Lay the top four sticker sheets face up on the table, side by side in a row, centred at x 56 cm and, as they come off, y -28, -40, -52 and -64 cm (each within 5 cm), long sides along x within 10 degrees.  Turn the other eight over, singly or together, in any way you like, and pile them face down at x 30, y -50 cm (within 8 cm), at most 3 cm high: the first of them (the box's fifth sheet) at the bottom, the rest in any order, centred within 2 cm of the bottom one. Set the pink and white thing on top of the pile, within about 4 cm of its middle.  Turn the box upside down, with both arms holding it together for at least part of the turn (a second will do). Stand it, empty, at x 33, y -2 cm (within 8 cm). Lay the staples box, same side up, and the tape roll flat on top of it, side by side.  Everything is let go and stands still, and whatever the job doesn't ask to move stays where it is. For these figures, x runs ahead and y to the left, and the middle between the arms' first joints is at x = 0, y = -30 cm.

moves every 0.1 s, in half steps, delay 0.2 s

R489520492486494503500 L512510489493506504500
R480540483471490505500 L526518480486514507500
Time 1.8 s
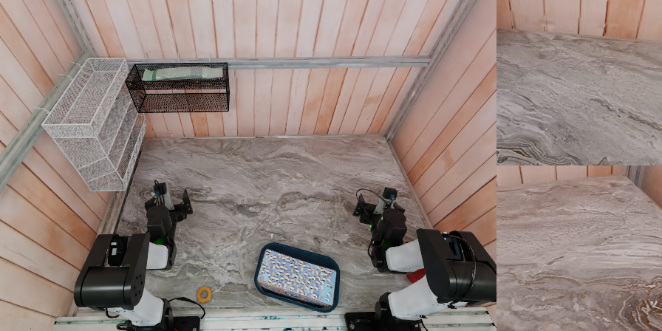C551 R609695370527523594596499473092 L435691375491522597599493510092

R465538475462482508490 L545520460479524513495
R454530472458478510490 L562516446476534514495
R460520482469480509494 L553514455481530512500
R454514485467478510491 L554518452479530513495
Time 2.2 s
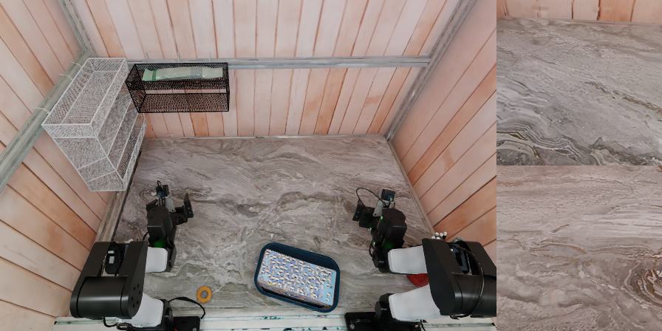C551 R607699366523535591597498476085 L438692372495527596600496506089

R449512483465476511491 L559526443474532515495
R453500486471478510495 L556522447478530514500
R449486488474476511492 L559512443480532514495
R447490484470474511492 L561518438477534516495
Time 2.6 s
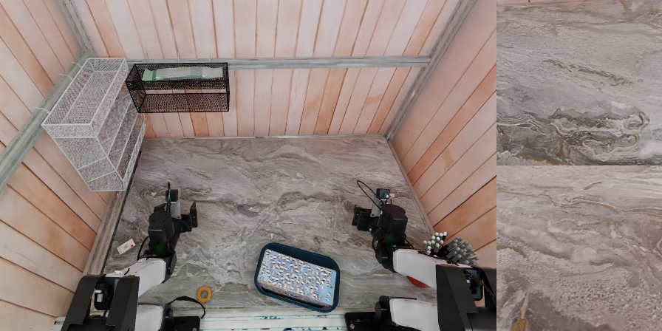C551 R601699364513548587599500486075 L446691365508533594600502491083

R454492485475476508495 L551518445479530513500
R450486485476474510491 L553512444480532514495
R445486481471472510491 L558510442479534515495
R453484486478476509495 L553504453484530513500
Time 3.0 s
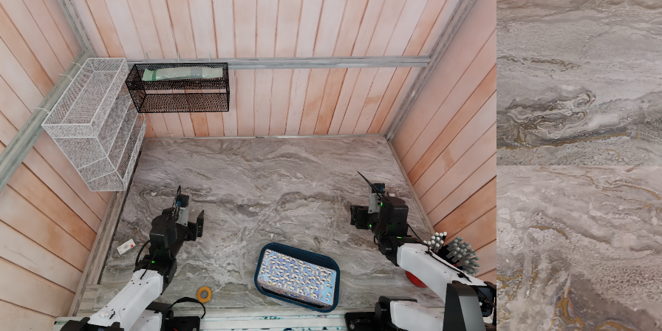C551 R596697362502558581600504495065 L455690358519539590597507476077

R451476487478474509491 L555486454488530513495
R448480481473474509491 L558484451488532515495
R452480484478476509495 L550484457491526513500
R449482483476474510491 L547480456491526513495
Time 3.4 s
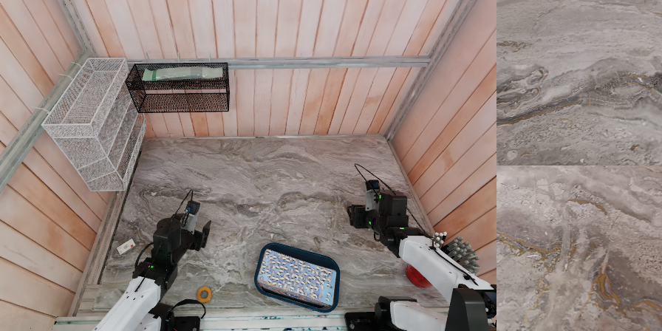C551 R590696361492568573600508504053 L463691350530547583592510461071

R448490477471472510491 L547486451489526514495
R454492481475476508495 L540484460491522513500
R450486481473474509492 L543480456494524514495
R448486477471472510492 L545482452492524515495
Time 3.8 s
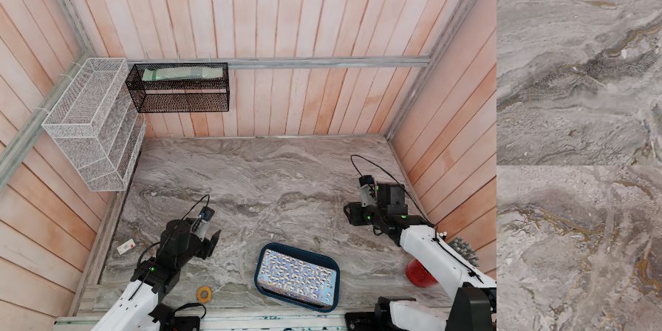C551 R584693359482575564598513513043 L473688342541553574583512445065

R454486481476476510495 L539482458495520512500
R452486477474474511491 L542480454495522512495
R449486474470474511491 L543482452493522513495
R452486480474476511495 L539482458495520512500
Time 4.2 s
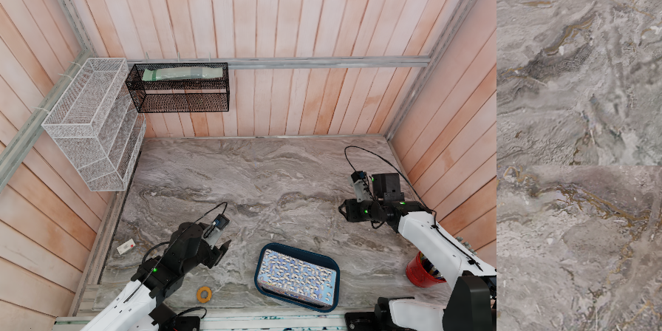C551 R579691358473581552596519520033 L482687334548559565573514433060

R451484478474474511491 L543482456494520510500
R452484471472474512491 L545488452492522511500
R454484476474476511495 L543490456492520511500
R453482479476476510493 L545486452491520509491
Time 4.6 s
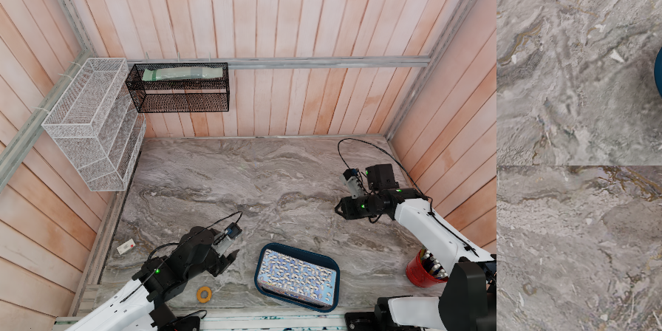C551 R573690357466585539593525527021 L490685326554563555561516422057

R456484480476476510493 L549486451491520509491
R460484482479478511500 L547486451493520508495
R465486489484482508500 L547488451493520508495
R470486490488486508500 L547490447491522509495
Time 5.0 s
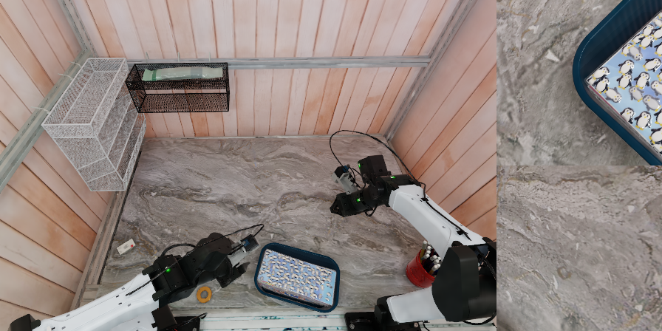C551 R568688356460588527589531532012 L499685317558569543546515413048

R473486496492488506500 L548486449492522506500
R479486497494490505500 L552486447492522506495
R484488495496492504500 L552490443490524507500
R485490492496494506500 L550490443489524510500
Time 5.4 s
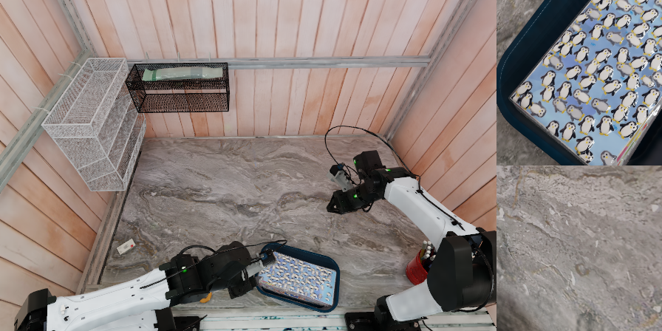C551 R565688356458588521587534535012 L507686308558575531532513406043

R487490491496494506500 L545490451490520507500
R487490493496494506500 L536488457491516505500
R487492493497494504500 L530490462493514504500
R488492495497496504500 L526490467493512504500
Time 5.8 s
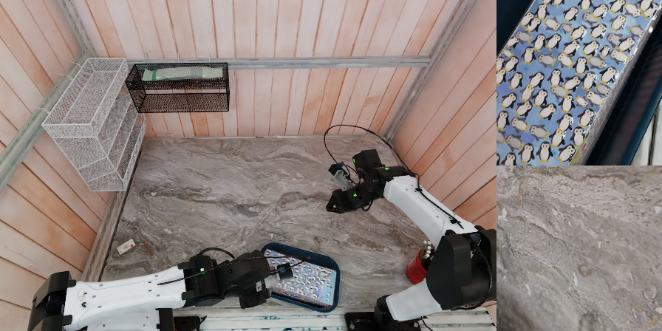C551 R565687356457588520587535535012 L514686300557579520519511403040

R492494497 L522490473492510502500
R495498498 L519490479494508501500
L516488483496506500495
L518488482496506500495
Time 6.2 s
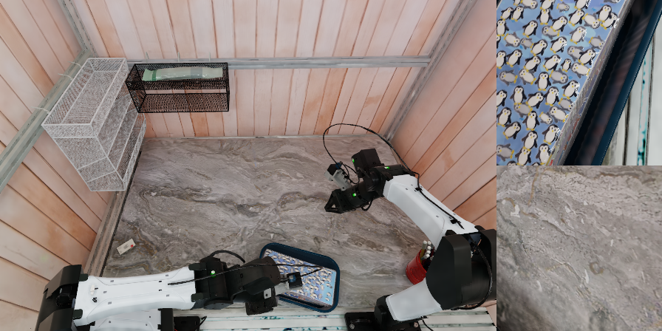C551 R564686355455588518586536536012 L518686295556581515513509401040

L518486482496508500500
L518488482496508500500
L516488483496506500500
L512488487
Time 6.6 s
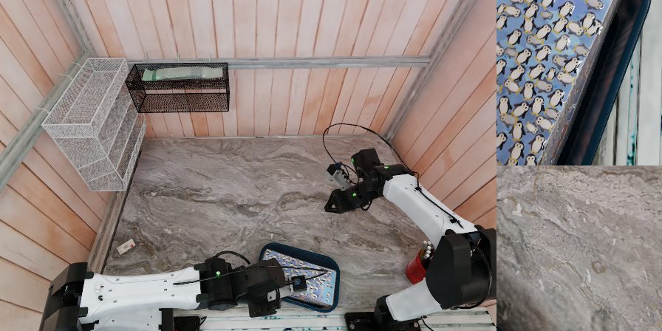C551 R563686355455588518586537536012 L520686294556582513510508401035

L509488491
L506488495
L505488493
L505490493
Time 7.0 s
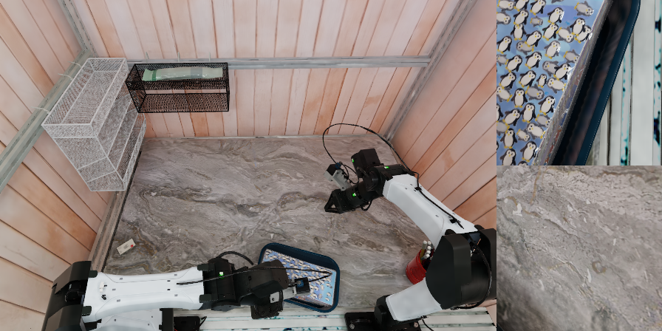C551 R563686355455588518586537536012 L521686293555583511508508401035

L506488495
L504490496
L503496496
hold
hold
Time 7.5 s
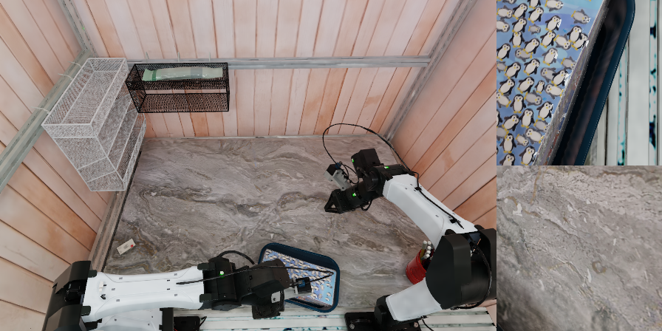C551 R563686355455588518586537536012 L522685292556582510508507401035

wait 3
L496506502504502507500
L495512503507504514500
L496518504512508523500
L498520505517510529500
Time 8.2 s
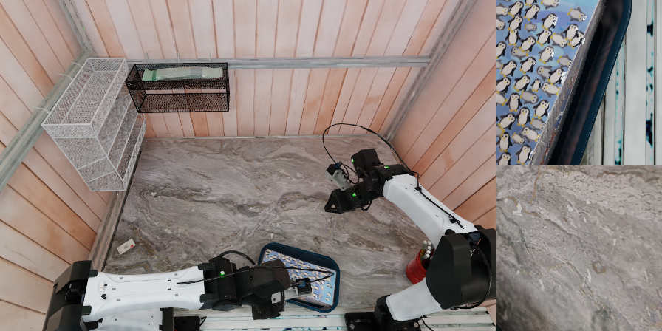C551 R563686355455588518586537536012 L522685291555583509507506400035

L499524507523514536500
L498526510524516539500
L497528513526516543500
L496526513524516544500
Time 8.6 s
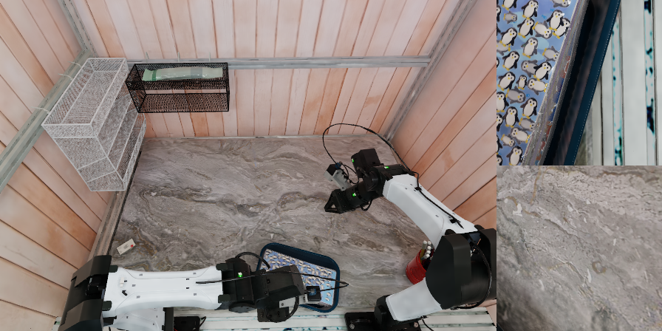C551 R563686355455587518586537536012 L524688290543590510500511401035

L496526513525516546500
L493526513525516546500
L493526513524516544500
L492524511524516544500
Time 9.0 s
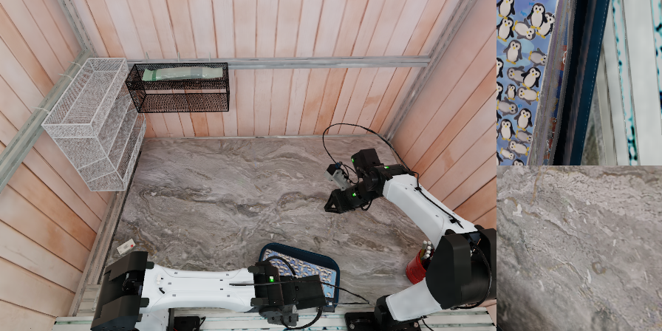C551 R563686355455587518586537536012 L527692290526595515489519402035

L496520511520514535500
L501516511518512527500
L503522514513508516500
L505530515511506508500
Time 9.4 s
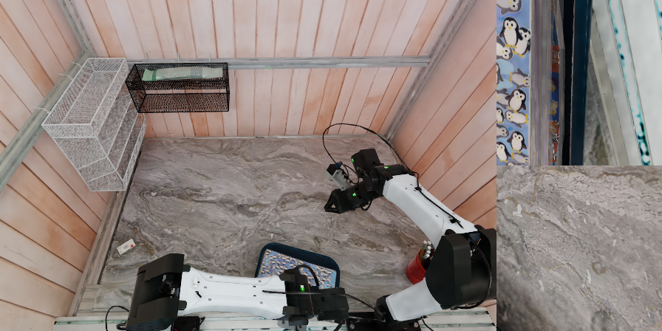C551 R563686355455587518586537536012 L530696290512597521478523405035

L500540518509504504494
L499544521508502503494
L492544520507502505500
L491542518506502508494
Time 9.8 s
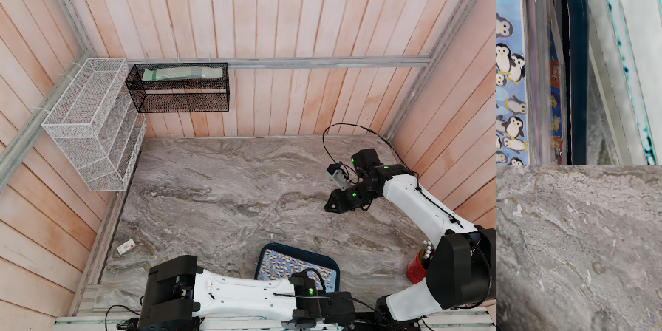C551 R563686355455587518586537536012 L532699290510597523475525406031

L489536519506502508494
L485534519506500508500
L481534521506500508500
L481532521506500508500
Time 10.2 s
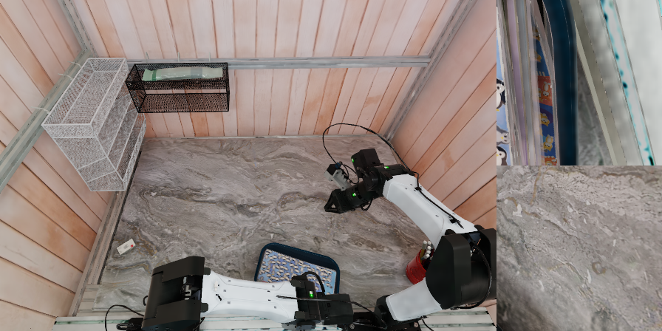C551 R563686355455587518586537536012 L533703290510597523474525407024

L480530522507500510486
L478528522505498511486
L477524521505498511482
L474524515504500512489
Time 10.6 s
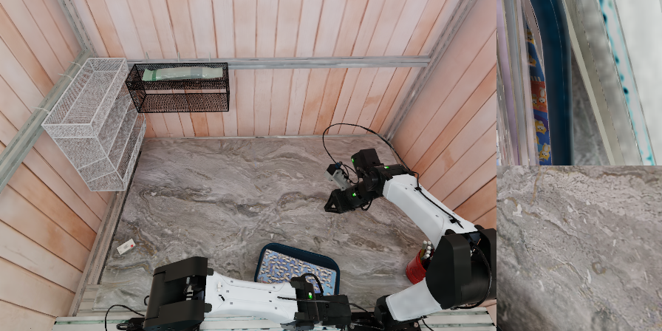C551 R563686355455587518586537536012 L533706291511596524474526407015

L473522514502500513493
L473524514502500513493
L474524511502500513493
L472522512502500513493
L474522511502500513493
L474522511501500511493
L474522511501500511493
L474522511501500511493
L474522511502498513493
L474522511501498511493
R497500499 L477508507501502515493
R493502499 L478492505500504518493
R487504497502502499500 L488476515501516515493
R482506496 L495462525501526511493
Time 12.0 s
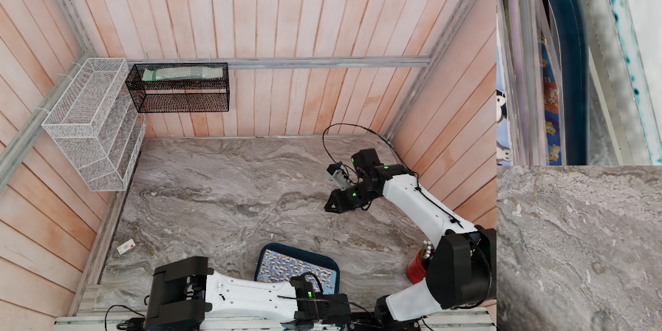C551 R563686355455588518586537536012 L533706292511596525474527407008

R478510491 L484466548501538506493
R475514486500504500500 L477472565503544501493
R472518480 L467476577504548498493
R469516478 L463476582505552497493
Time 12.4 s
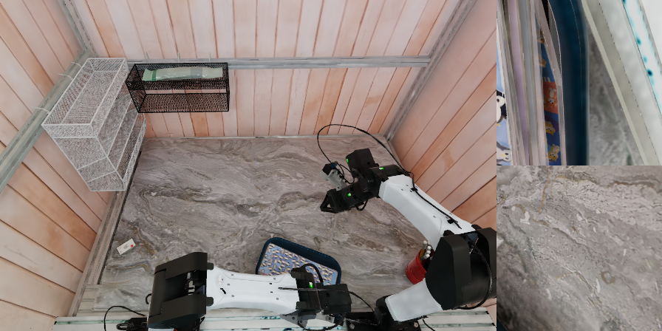C551 R559687356455587519586536537012 L532704296508597523463524410008

R466512477501506502500 L468476579504556496493
R464510478504506503500 L470478578504558496493
R465508480504506503500 L474478576506560495493
R465508480504504503500 L474478576506560495493
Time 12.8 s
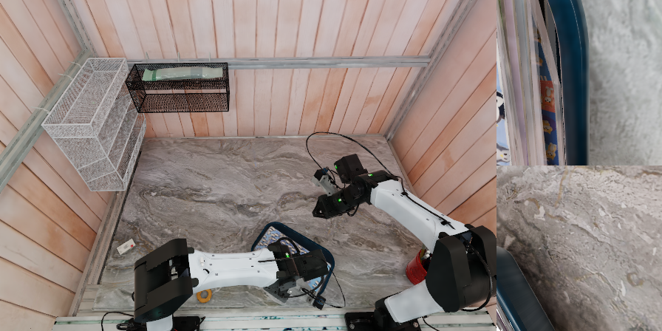C551 R553690352455588517586536537012 L524705309511598519444522420008

R470508481 L475478575506562495493
R476508483 L476478568506560495493
R487504487 L484478548506550495493
R490500489 L492478538507546492493
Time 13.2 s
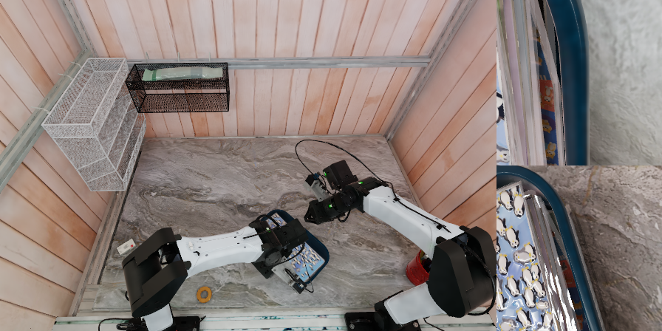C551 R547692349455588517585537537012 L519705322516598514426521436008

R495500489 L498478532507542492493
R495500489503502501500 L500478531506538490493
R496500488 L505480529506532490493
R499500489 L510484520504522491493
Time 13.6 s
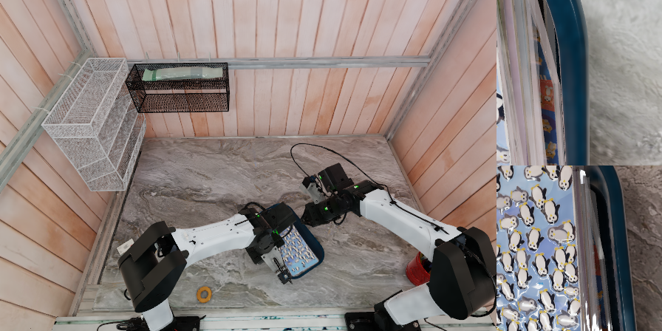C551 R544693348455588517586537536012 L515705328518598511415521451008

R500502491 L513490513504512491493
R502502490502500499500 L514496511503506492493
R501502488 L512500510501502493493
R501502488 L507506510501500493493
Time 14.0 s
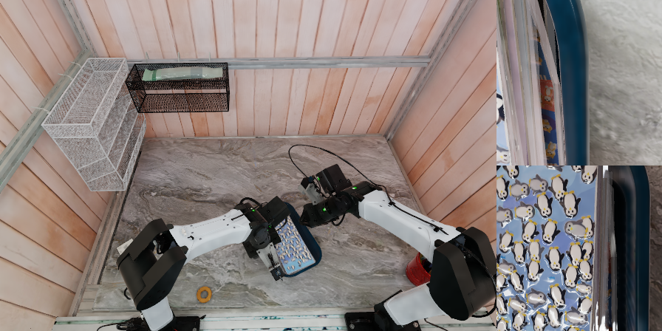C551 R543693348455588517586537536012 L514705331520598510412522459008

R504502489 L505506509
R504502491 L504504507
R504502491 L502500504
R504502491 L502500504
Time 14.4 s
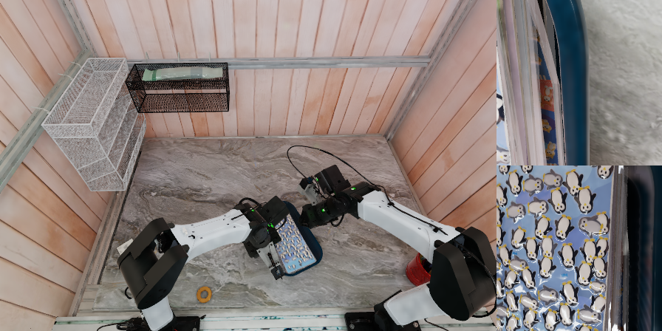C551 R543693347455588517586537537012 L515706332522597510412524459008

R504502491 L502500504
R505500493 L502500504
R504496498 L502500504
hold
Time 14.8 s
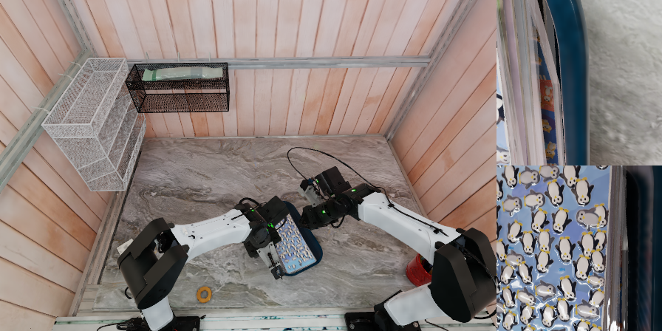C551 R543694346455588517586536536012 L515706332522597510412524459008

hold
hold
hold
hold
